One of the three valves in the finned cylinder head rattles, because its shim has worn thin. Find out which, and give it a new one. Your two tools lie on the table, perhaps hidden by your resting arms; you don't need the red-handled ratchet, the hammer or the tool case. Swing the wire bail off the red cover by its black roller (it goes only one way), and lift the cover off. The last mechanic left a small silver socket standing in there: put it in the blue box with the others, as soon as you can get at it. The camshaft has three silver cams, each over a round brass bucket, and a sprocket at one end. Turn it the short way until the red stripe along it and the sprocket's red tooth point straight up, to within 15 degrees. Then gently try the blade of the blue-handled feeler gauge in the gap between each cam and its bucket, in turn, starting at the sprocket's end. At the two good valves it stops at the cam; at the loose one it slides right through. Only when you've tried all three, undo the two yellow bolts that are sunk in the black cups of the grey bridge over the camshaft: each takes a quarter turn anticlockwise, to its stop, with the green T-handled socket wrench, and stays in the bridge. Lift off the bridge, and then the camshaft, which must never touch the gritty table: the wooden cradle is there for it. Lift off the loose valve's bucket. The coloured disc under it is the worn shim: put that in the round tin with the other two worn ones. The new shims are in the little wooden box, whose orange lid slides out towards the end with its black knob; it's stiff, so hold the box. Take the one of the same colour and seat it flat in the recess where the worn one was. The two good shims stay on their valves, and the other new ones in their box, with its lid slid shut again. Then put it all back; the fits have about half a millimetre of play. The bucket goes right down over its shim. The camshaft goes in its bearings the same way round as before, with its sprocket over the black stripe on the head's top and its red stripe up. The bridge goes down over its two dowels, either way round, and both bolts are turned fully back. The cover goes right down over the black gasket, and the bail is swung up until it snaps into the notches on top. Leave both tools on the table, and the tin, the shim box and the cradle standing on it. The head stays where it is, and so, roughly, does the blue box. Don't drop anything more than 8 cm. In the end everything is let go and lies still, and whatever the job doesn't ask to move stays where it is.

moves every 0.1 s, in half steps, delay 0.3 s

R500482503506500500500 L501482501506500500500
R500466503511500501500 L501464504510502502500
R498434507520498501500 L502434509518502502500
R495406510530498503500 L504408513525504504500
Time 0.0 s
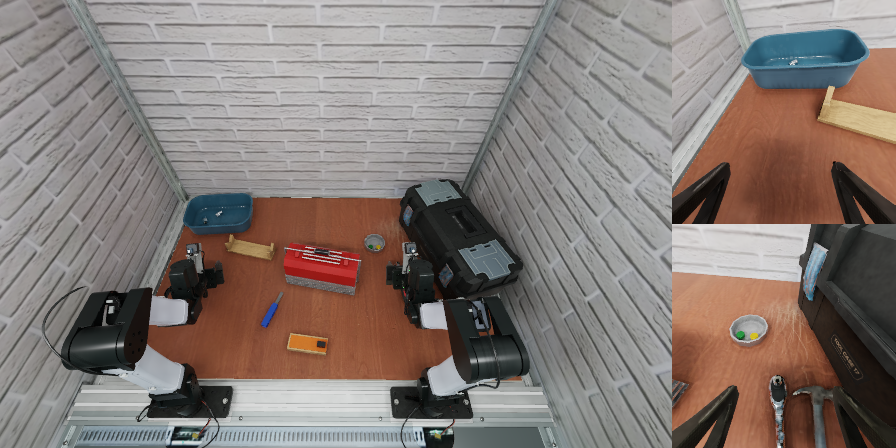C551 R559703375500546589600493504088 L395707372477549584597516517088

R478398517526490499500 L520416519518514505500
R460408525517482495500 L534438526505524509500
R459428526510480493500 L535462527498524507500
R443436527505474490490 L545474524492530510495
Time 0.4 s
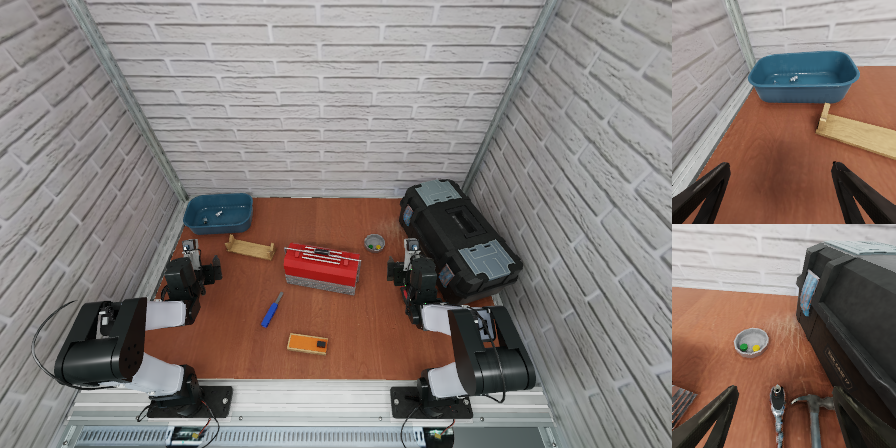C551 R559693376499537593600493503088 L395697373477540589597516518088

R432444523499468487490 L553480520488534511495
R431446522499468487494 L553478520488534511500
R427440520498464486494 L557472519488538511500
R424442514497462484494 L562474515485540511500
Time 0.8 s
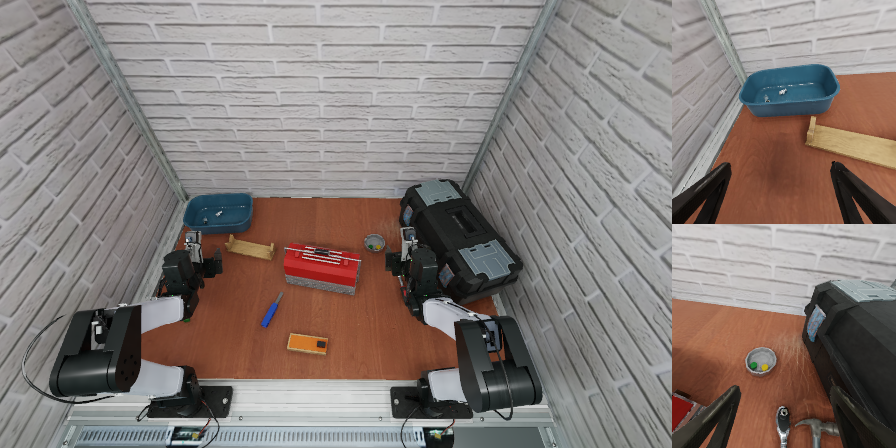C551 R553685380493534594599490512081 L399694377485541590598519507085

R429450510495464486500 L556478509487536509500
R425448503495462486494 L563478505485542508494
R422454497494460484494 L568478501484546509494
R438466494494468487500 L555478499487538506500
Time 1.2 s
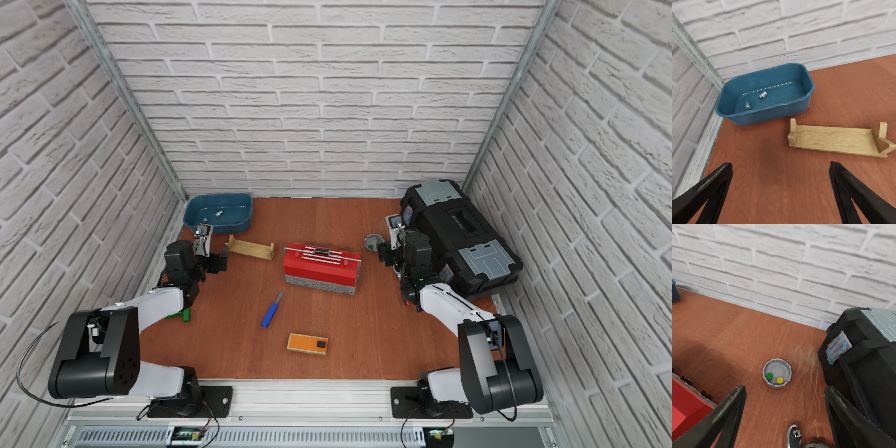C551 R541675384478536591594483530073 L408691381500547588596524487083

R432476494491466487494 L561472493487540506500
R428490492485464484495 L567474485484546506500
R413490490483456481492 L580464479484552506494
R407486484483452481494 L585458475486558505494
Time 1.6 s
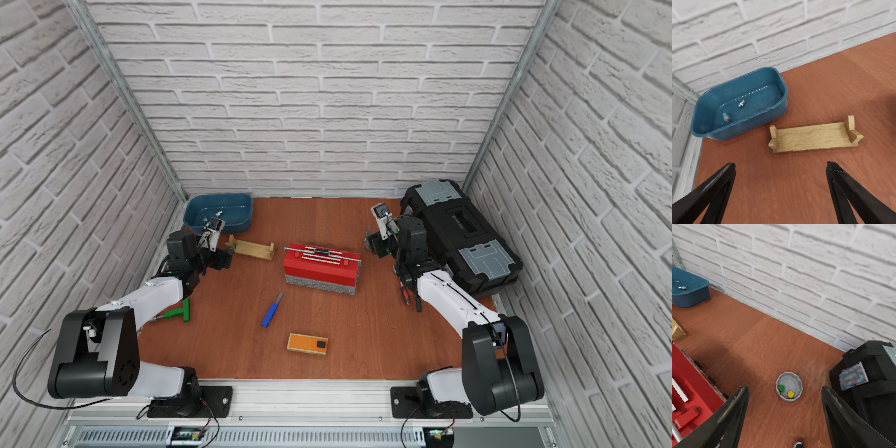C551 R533668385468538587588478543067 L414689382512553584592526470078

R408490475481450479491 L586456461484560503494
R408496467480448481494 L586456452484560501500
R412498459478448482491 L585454442483560499500
R415500453477448483494 L584452435483560496500
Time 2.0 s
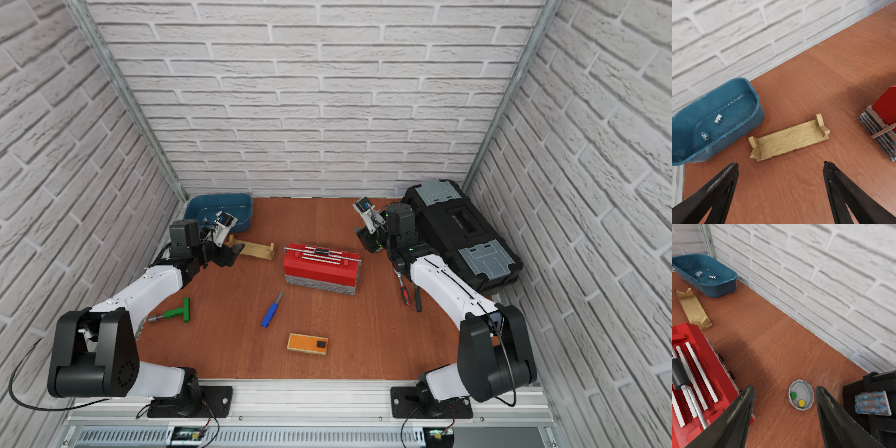C551 R521665385456547576576474560056 L424684381529559575582526448072

R441502459482460486500 L561464445486546496500
R443502455482460489494 L558464439486546494494
R440504449481458488494 L560464432485548492494
R446500457485466492500 L554466443488540492500
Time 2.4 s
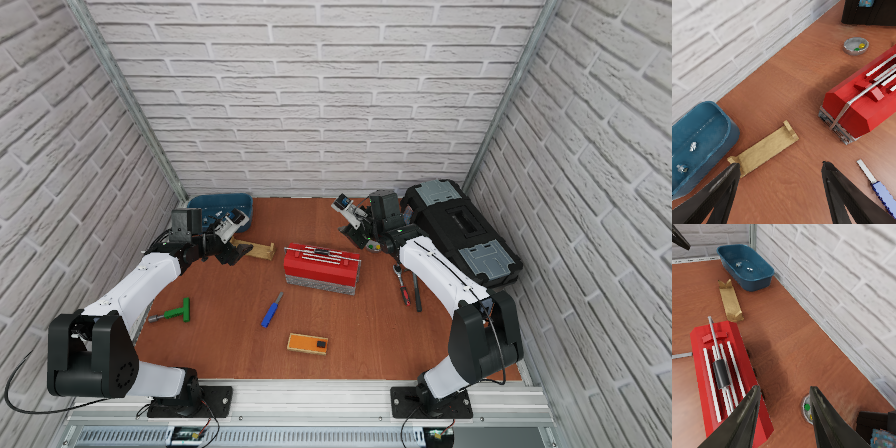C551 R508663382444557560558474578047 L435677377546564561565523427070

R442500450483462493494 L552466445488538489500
R443502443479460492494 L550476442483538491500
R443508449479460492494 L545486449481534490500
R447518451478462493500 L541496455479530489500
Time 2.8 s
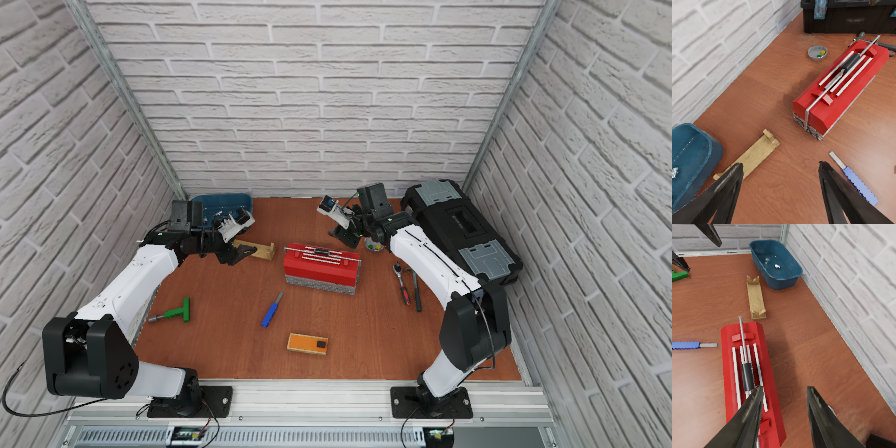C551 R500663378439564547542477588040 L442671371558565549550519416064

R468536459478474493500 L529508466481522490500
R479540471481482493500 L520510474483514493500
R485536481483488496500 L516504482489510494500
R485524486487490498500 L515496487492508494500
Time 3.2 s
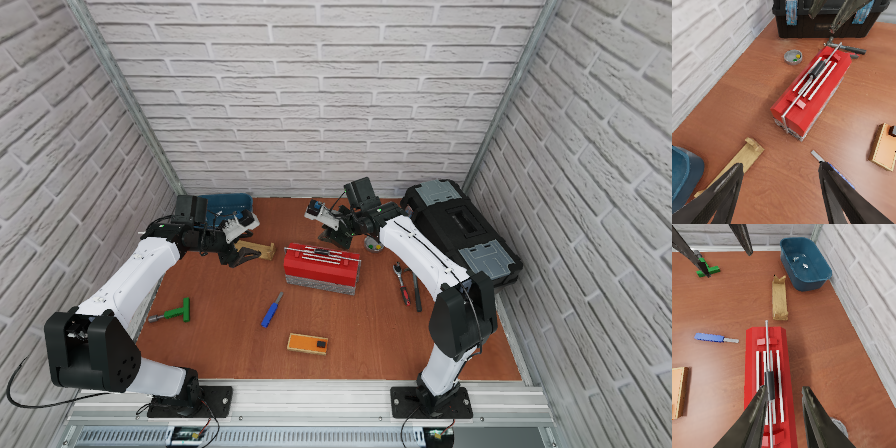C551 R492665373435569531527482595033 L447670366565567536539512409064

R485512489492492500500 L513492491493508493500
R485508489493492501500 L512494492495508494500
R486506491493494501500 L512496492495506494500
R486510491493494501500 L510498491495506494500
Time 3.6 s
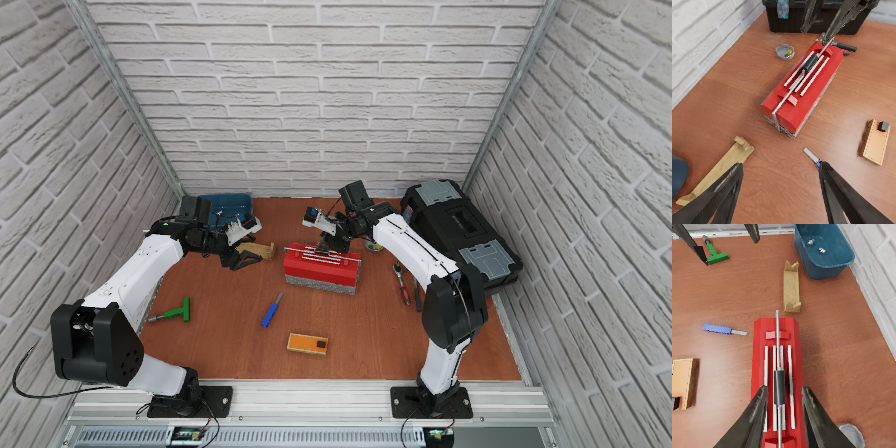C551 R491672372437574523523489597033 L448673365566568531536506407064

R485512492493494501500 L512498492493506493500
R486510491493494501500 L512498492493506493500
R486506491494494503500 L510496491495504494500
R485500489494494503500 L510492491495504494500
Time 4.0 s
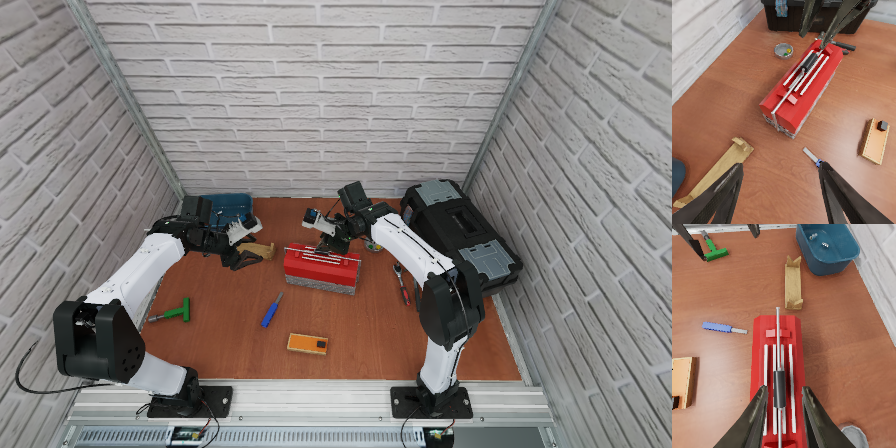C551 R491674372438575522522490597033 L448674365567569530536505407064

R486496488496494504500 L510490491497504494500
R488496489496494504500 L510490491497504494500
R486496488496494504500 L510490491497504494500
R489496491497494503500 L509490492497504494500
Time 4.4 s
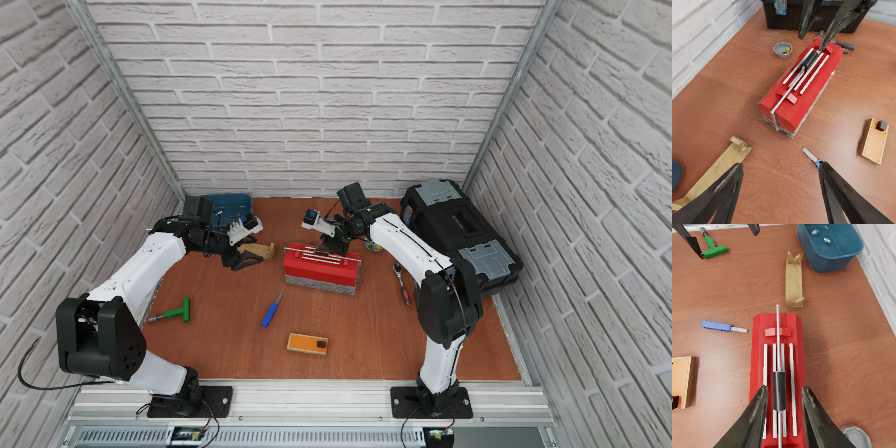C551 R491675372438576521522491597033 L448675365567569529536504407064

R492498494 L506490492497504497500
R496498496 L504492496
L503496497
hold
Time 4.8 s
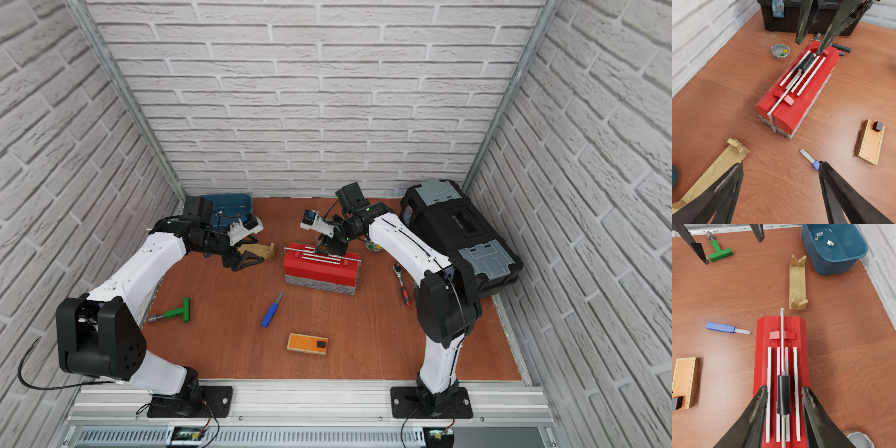C551 R490675371437575519520493598033 L449674364568568527535503406064

hold
hold
hold
hold
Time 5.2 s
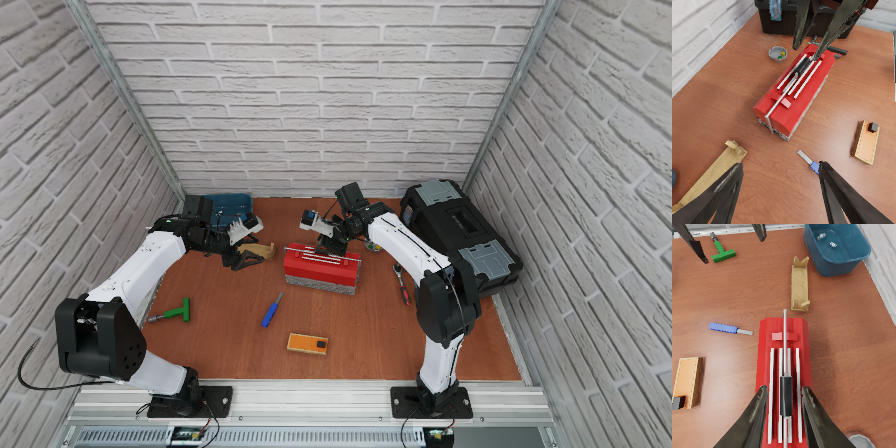C551 R489675370436575518520493598033 L450673364569567526534502406064

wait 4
R503512503497500497500
R504524504494502497500
R504534504493502495500
R504536504493502495500
R507534505493502495500
R507526505494502497500
R508524503494502497500
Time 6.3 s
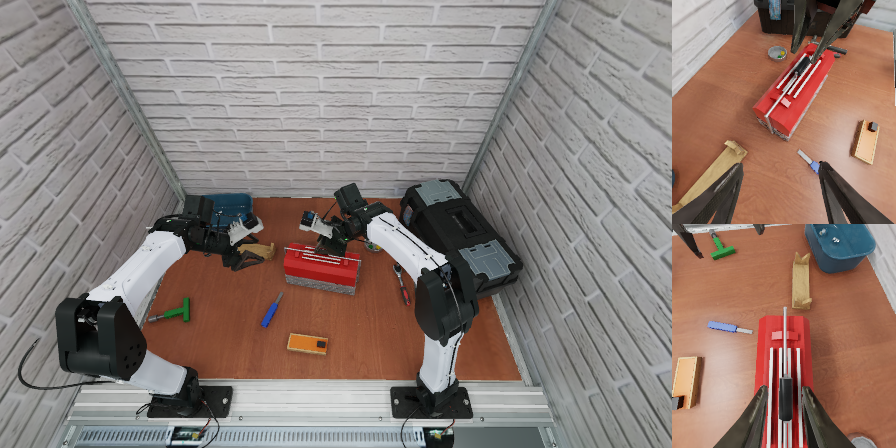C551 R489678371437576516519495598033 L450674364569568526534502406064

R508524503494502497500
R510526505494502497500
R510528505494502497500
R510524505494502497500
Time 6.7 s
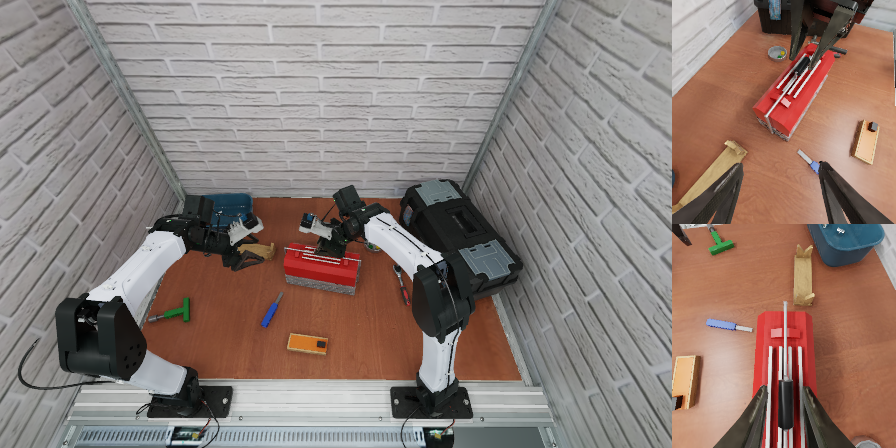C551 R489680371438577515519497598033 L450674364569568526534502406064

R510518502
R510514502
R508510500
R508510500
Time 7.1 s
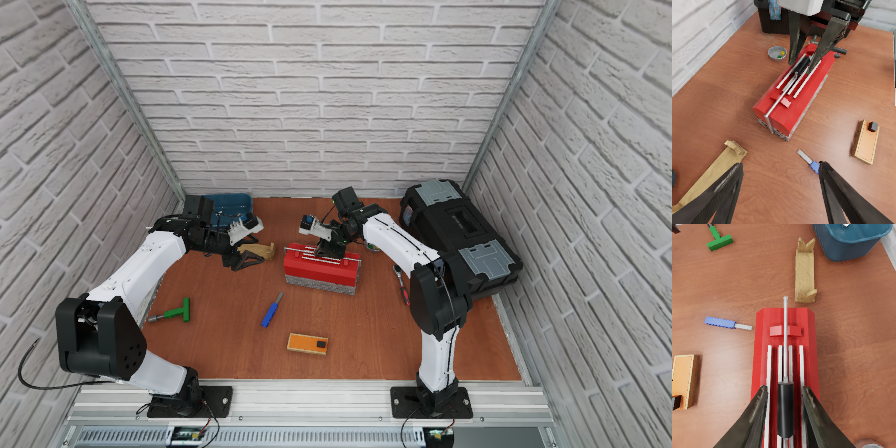C551 R489683371439578513519499598033 L450674364569568526534502406064

R508510500
R508510500
R507510502
R504510499
R503508497
R502506496
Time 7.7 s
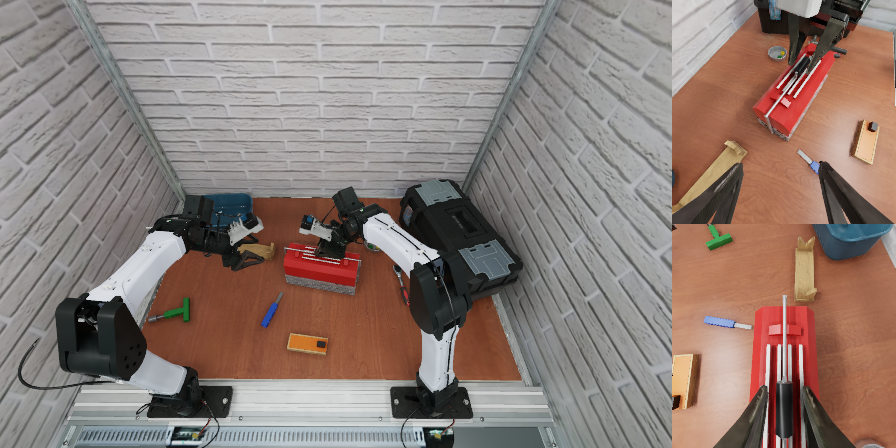C551 R490683372439578513520498598033 L450674364569568526534502406064

hold
hold
hold
hold
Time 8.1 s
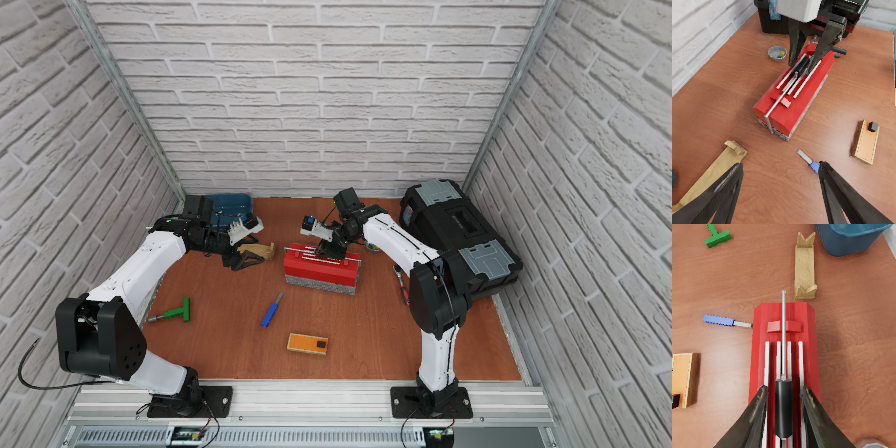C551 R490684371440579513520499598033 L450674364569568526534502406064

R500500500500500500493
R500500500500500500493
R500498500500500500486
R500498500500500500486
R500500500500500500487
R500500500500500500491
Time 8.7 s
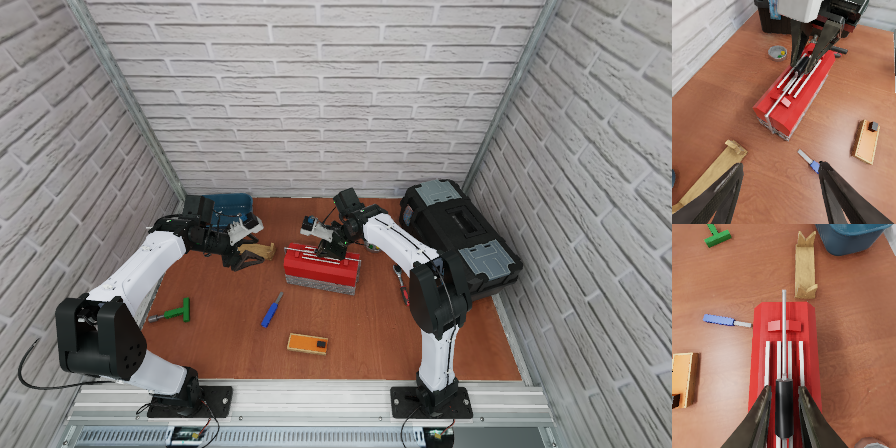C551 R490684371440579513520499598025 L449674364569568526534502406064

R500500500500500500494
R500500500500500500495
R500476500
R500454500
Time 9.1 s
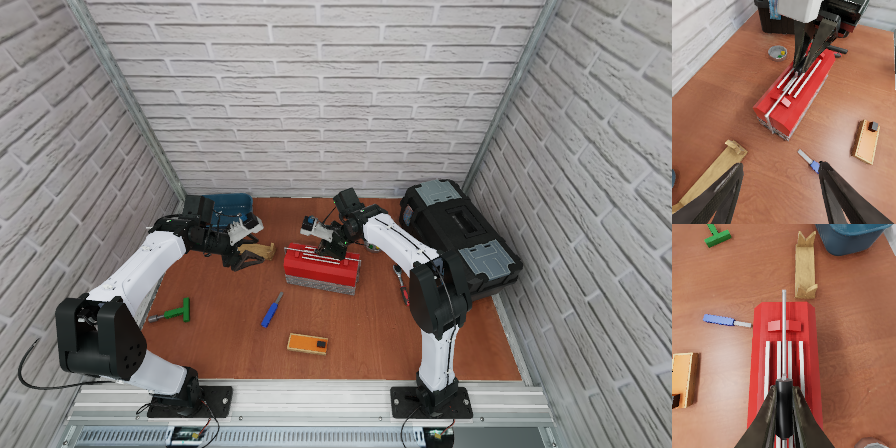C551 R490684371440579513520499598015 L449674364569568526534502406064

R500456500
R500456500
R500460500506500503490
R499458501506500503490
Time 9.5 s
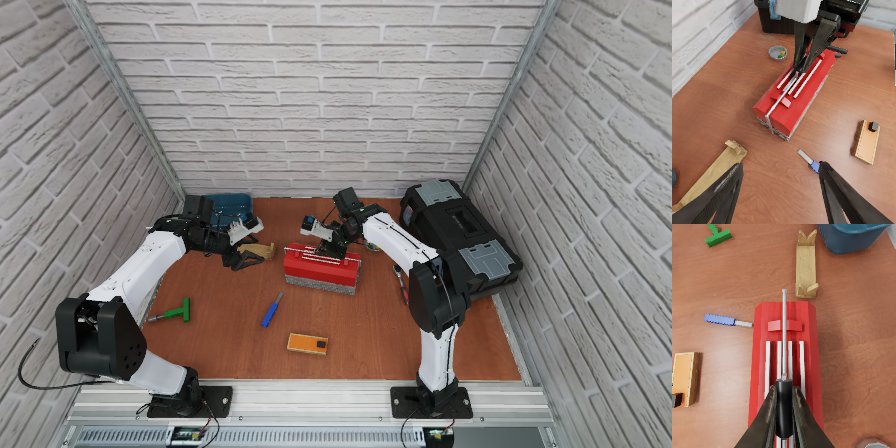C551 R490684371441580511520501598015 L449674364569568526534502406064

R500458503507500505490
R500458503507500505490
R499462501506500503490
R500464503508500503490
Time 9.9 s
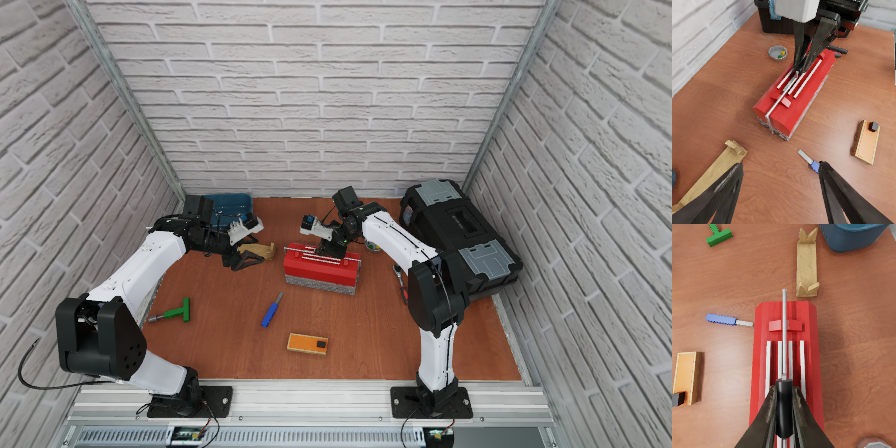C551 R490684371441580510520502598015 L449674364569568526534502406064

R500464506508500503490
R501464510510500505490
R501464510510500505490
R499464511510500505490
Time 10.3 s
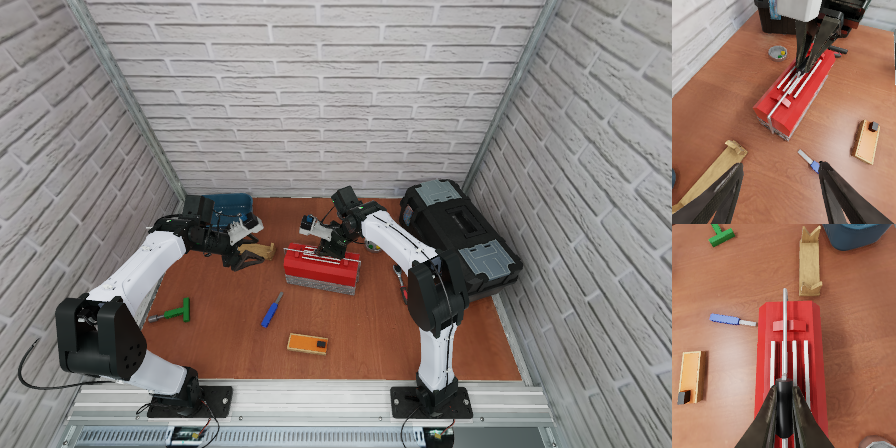C551 R490684370441580509520503598015 L449674364569568526534502406064

R499464511510500505490
R499464511511500506490
R499464511511500506490
R501464510511500506490
R501466510510500505490
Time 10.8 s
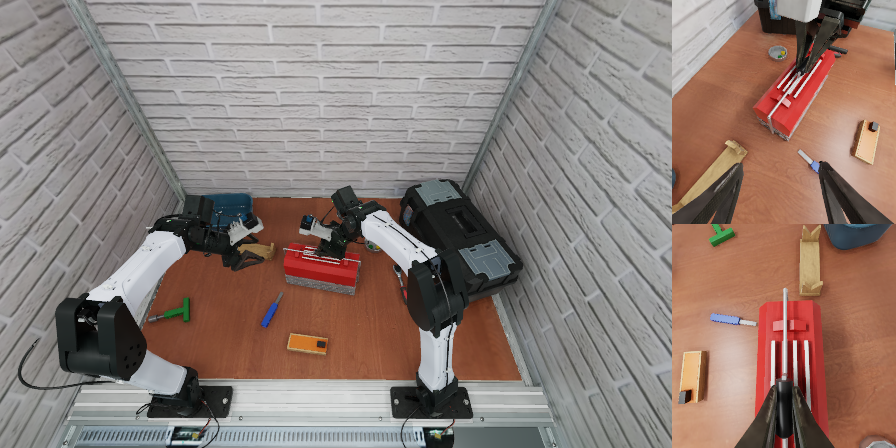C551 R490684370441581509520504598015 L449674364569568526534502406064

R497462497510500505490
R492458485510500505490
R489468464510500505490
R487478444510500505490
R485496427511500506490
R484510426511500506490
R487510444508500506490
R486522445505500506490
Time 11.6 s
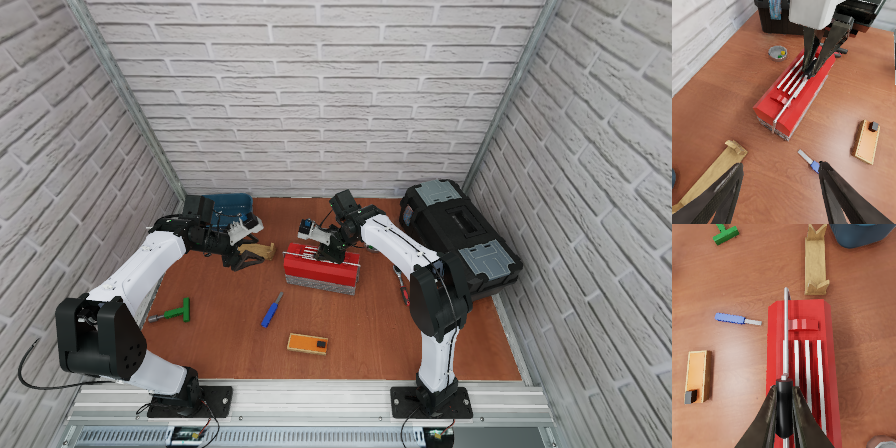C551 R489685364442581509520503598015 L449674364569568526534502406064

R485536438504500507490
R485544433501500507490
R485554433500500506490
R486564437
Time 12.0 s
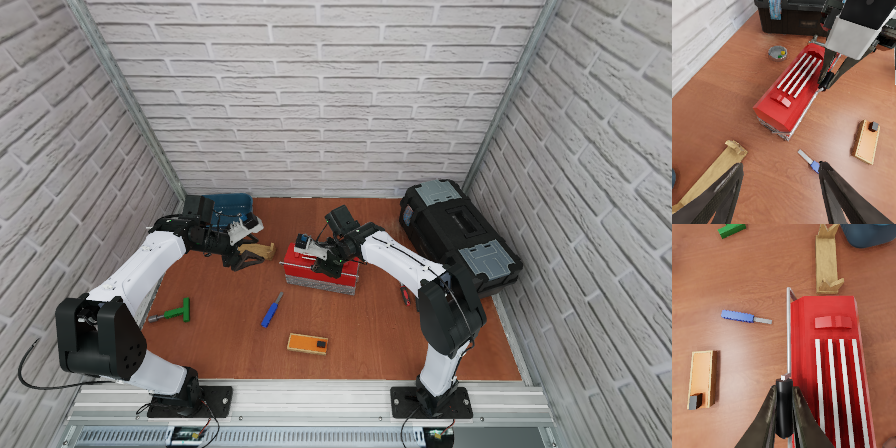C551 R487688356442580513520498598015 L449674364569568526534502406064

R486564440
R487566447
R490564456
R492562461
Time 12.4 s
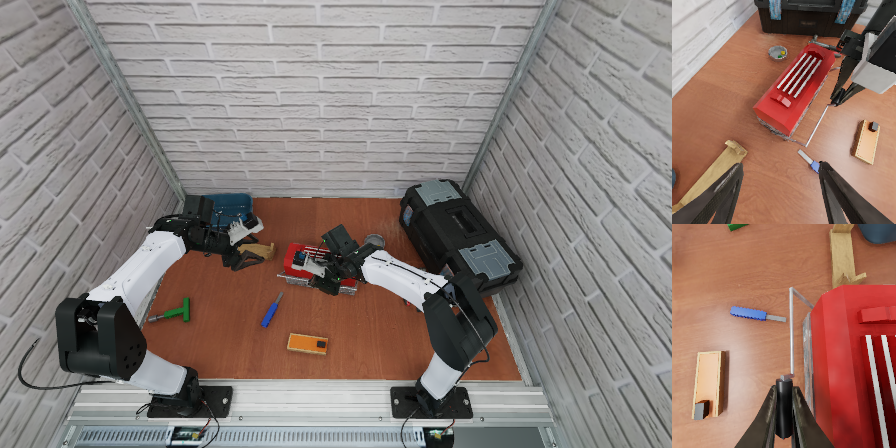C551 R485694347441579514520497598015 L449674364569568526534502406064

R492558467
R493548474
R494546478
R495544480
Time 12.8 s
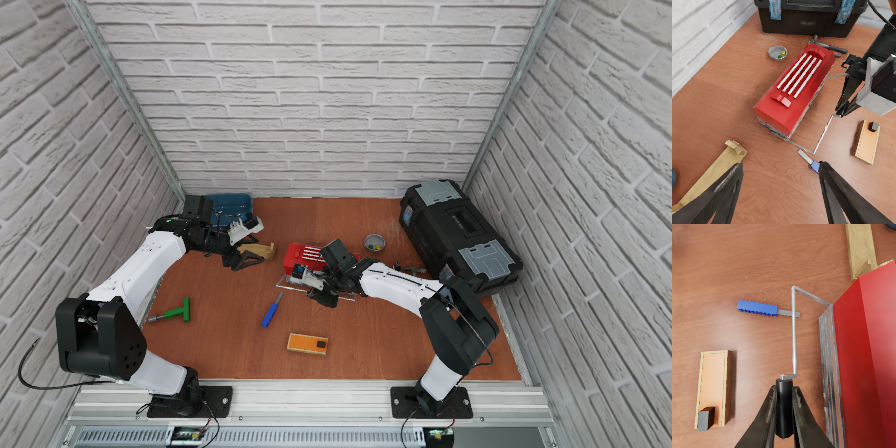C551 R484700343440579513520499598015 L449674364569568526534502406064

R495546480
R495550480
R494552478
R495550480
